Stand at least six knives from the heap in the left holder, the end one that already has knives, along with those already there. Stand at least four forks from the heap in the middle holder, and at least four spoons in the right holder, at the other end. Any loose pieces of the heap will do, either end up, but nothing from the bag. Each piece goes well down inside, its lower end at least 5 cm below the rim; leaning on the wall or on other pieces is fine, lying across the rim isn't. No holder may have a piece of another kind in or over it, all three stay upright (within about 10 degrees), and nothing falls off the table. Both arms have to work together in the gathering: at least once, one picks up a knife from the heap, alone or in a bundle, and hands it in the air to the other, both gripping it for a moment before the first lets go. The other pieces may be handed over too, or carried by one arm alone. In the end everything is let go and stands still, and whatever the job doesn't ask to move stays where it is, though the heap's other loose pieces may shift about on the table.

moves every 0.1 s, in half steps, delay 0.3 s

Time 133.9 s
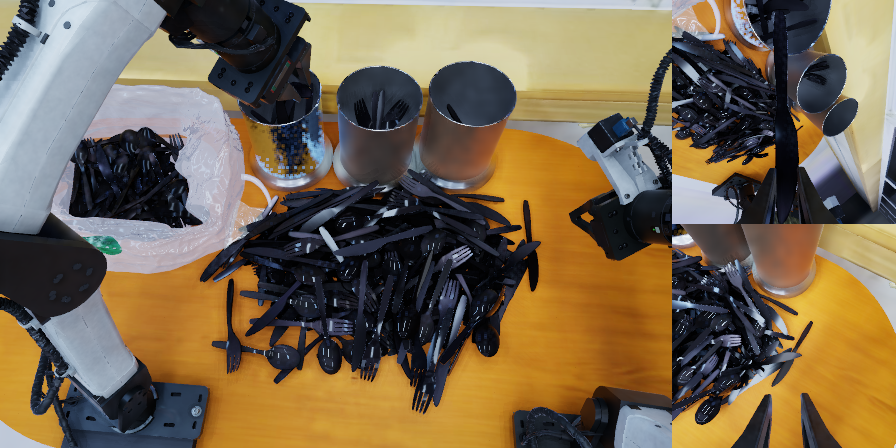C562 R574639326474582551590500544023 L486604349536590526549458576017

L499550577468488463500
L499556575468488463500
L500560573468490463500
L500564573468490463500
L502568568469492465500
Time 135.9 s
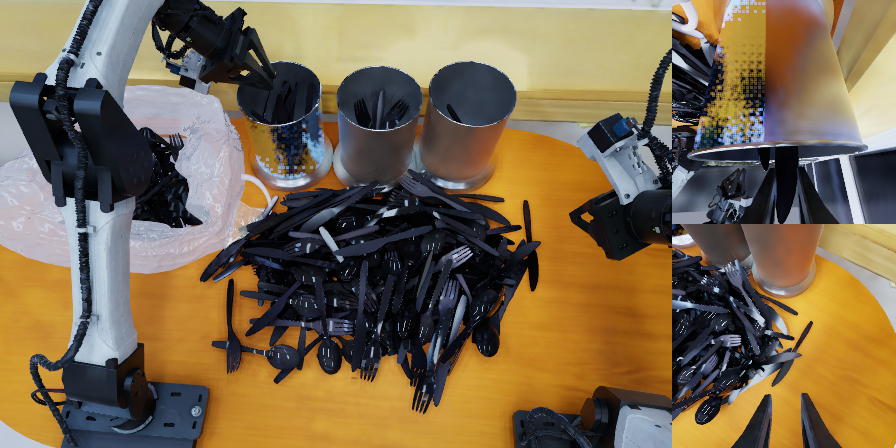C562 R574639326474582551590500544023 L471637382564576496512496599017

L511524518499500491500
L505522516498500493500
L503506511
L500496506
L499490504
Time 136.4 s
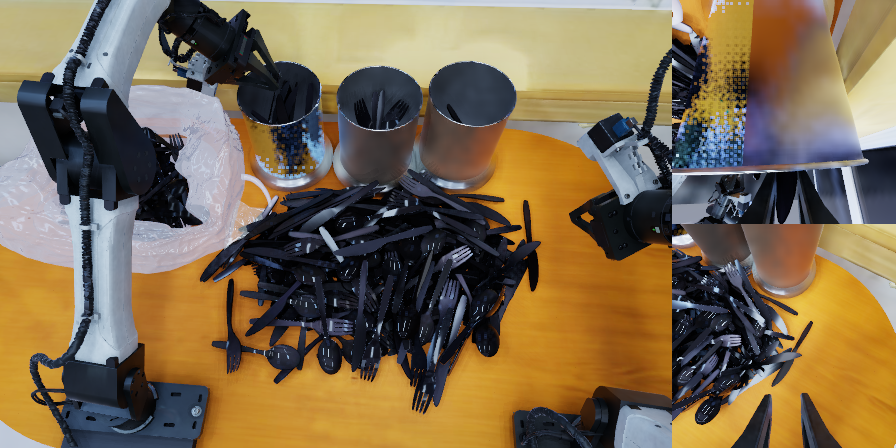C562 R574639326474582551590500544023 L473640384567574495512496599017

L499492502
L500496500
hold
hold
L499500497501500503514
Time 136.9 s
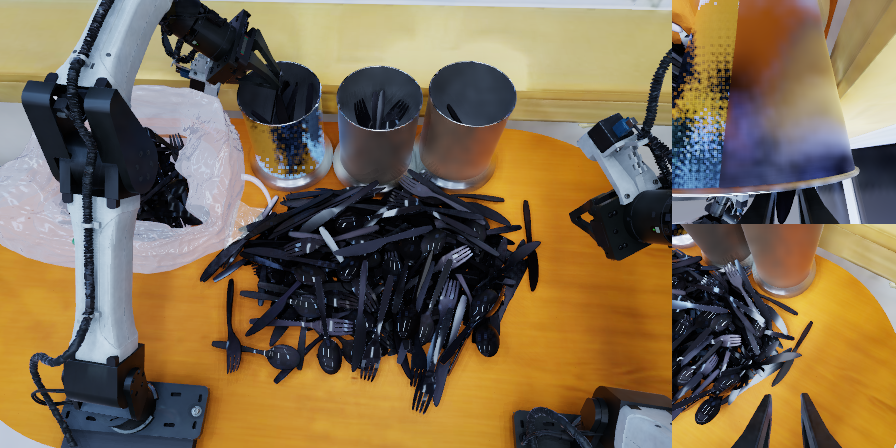C562 R574639326474582551590500544023 L473640385569572495511496599017

L499500497499500502512
L499500497499500502507
hold
L493488487511510506500
L488476477522518509500
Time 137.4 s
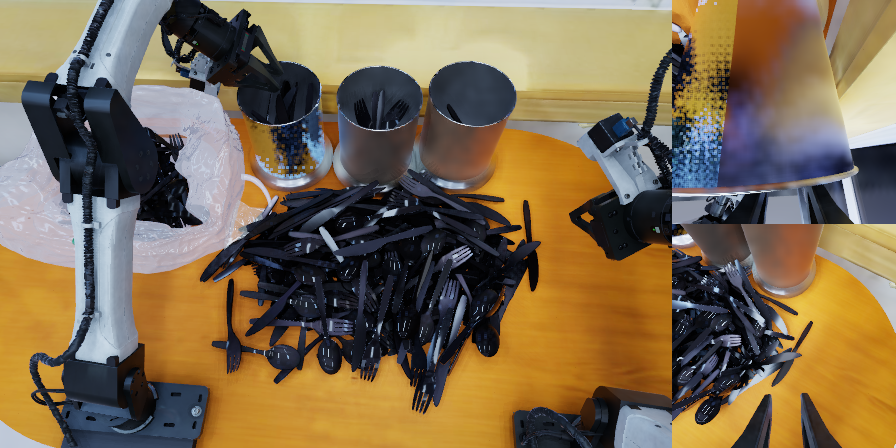C562 R574639326474582551590500544023 L473640385569572496511495599028

L481466467536530513500
L475446459548536515500
L471428457562544517500
L468424454567548519500
L464436453571552522500
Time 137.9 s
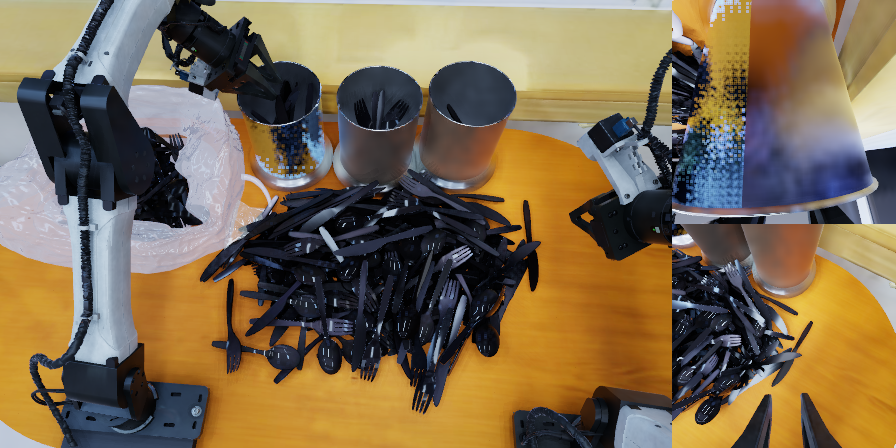C562 R574639326474582551590500544023 L472641382567574493519492598028

L461450452570556524500
L455464450571558527500
L452472451573562527500
L449480450573562529500
L443484455575564530500
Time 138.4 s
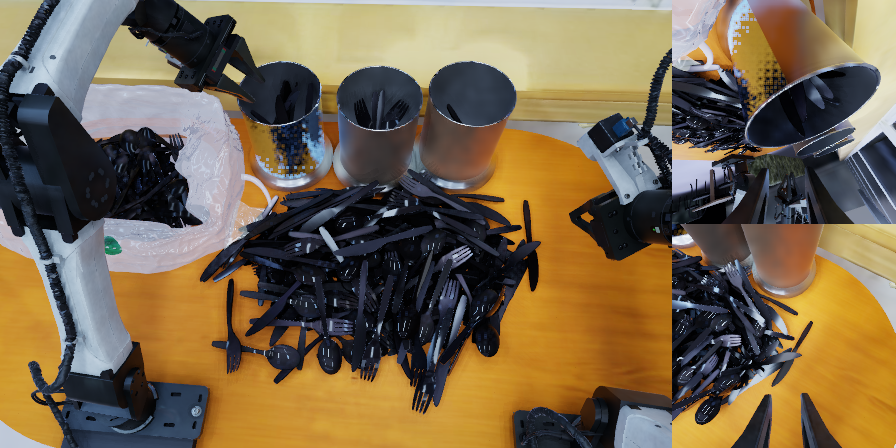C562 R574639326474582551590500544023 L467631371560580501546465582028

L441492454574564532500
L438498456573564534500
L438502456573564535500
L440504458573564535500
L440506458572564537500
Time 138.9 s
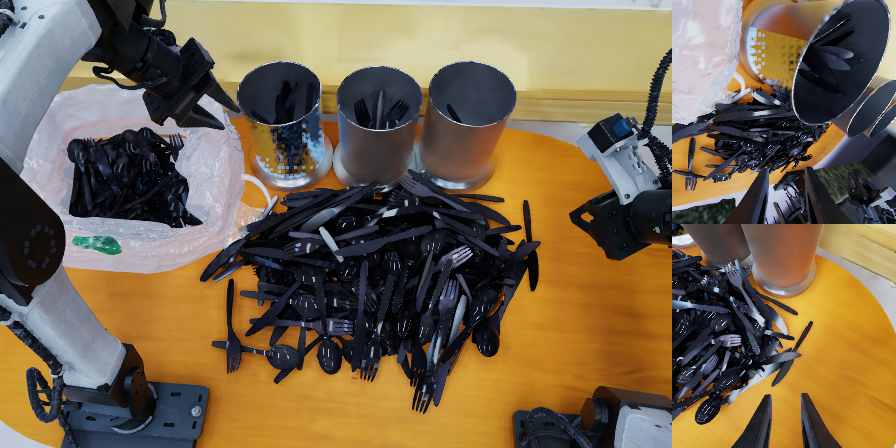C562 R574639326474582551590500544023 L458630358551585509574450545028

L442508459572564539500
L441508461571564541500
L443508461571564541500
L445510462570564543500
L447510462570562545500
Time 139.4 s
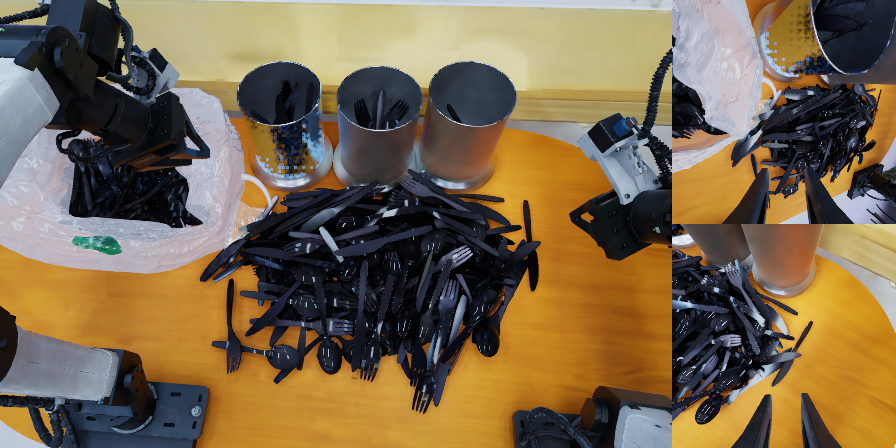C562 R574639326474582551590500544023 L448634344543588522590456498028

L453508469566558544500
L458508474560552542500
L471502491544538533500
L482496505530524524500
L487492515522514515500
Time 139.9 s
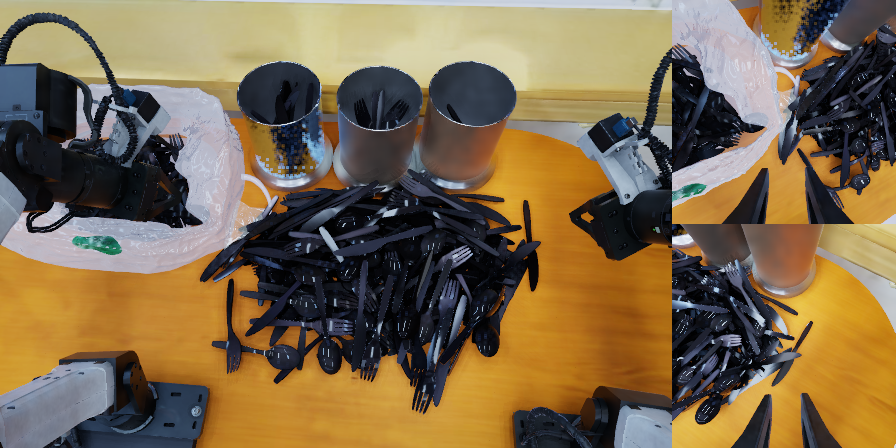C562 R574639326474582551590500544023 L440639332537585538588482457028

L489494515517508512500
L489496513515504511500
L490496512514502509500
L491494508510500507500
L496494507509500505500
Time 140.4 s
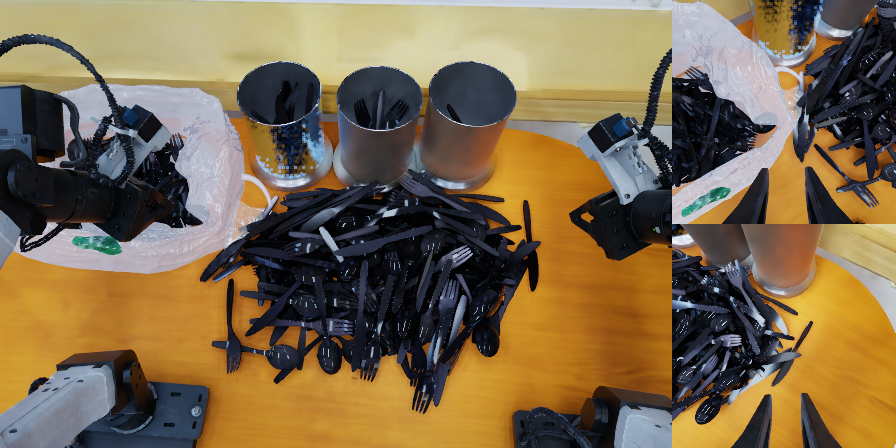C562 R574639326474582551590500544023 L438639331535583544583495444028

L496496505
hold
hold
hold
hold
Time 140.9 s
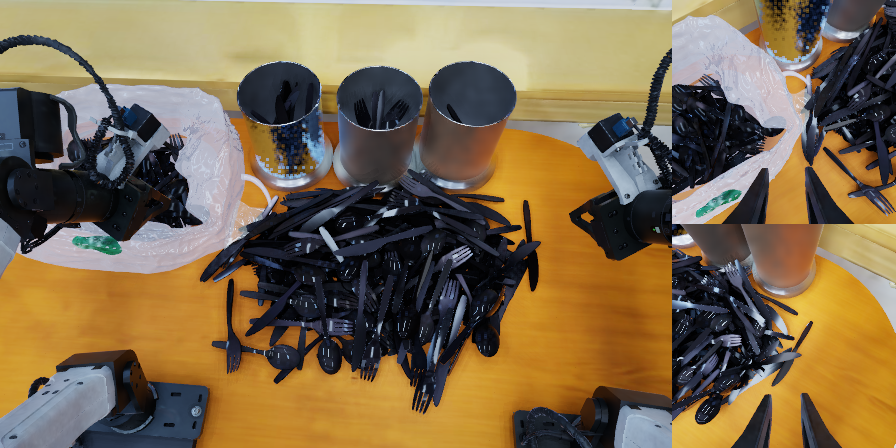C562 R574639326474582551590500544023 L436638332532582548583501444028

hold
hold
hold
hold
hold
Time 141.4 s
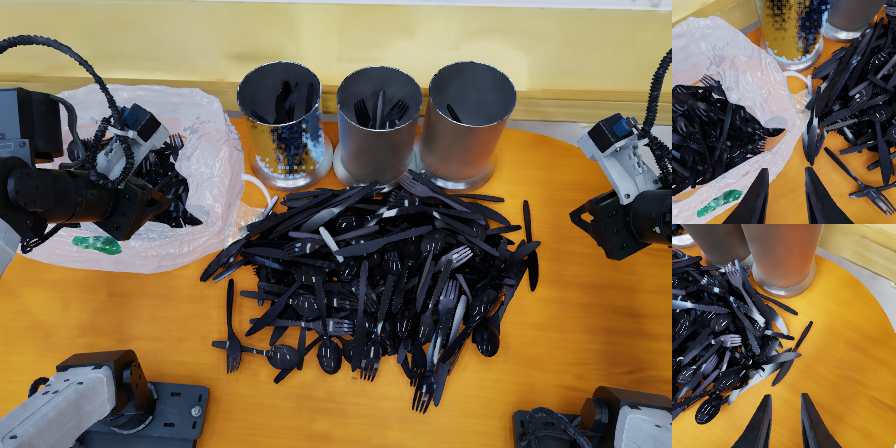C562 R574639326474582551590500544023 L436639332532582548583501444028

hold
hold
hold
hold
hold
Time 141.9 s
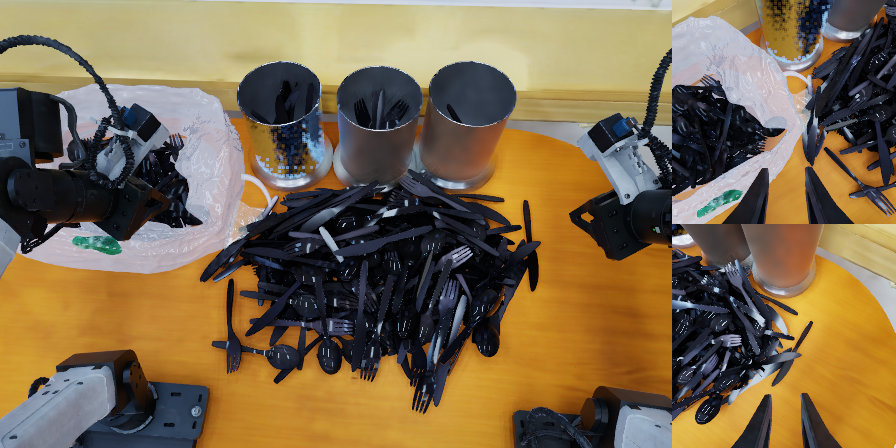C562 R574639326474582551590500544023 L436639332532582548583501444028

done
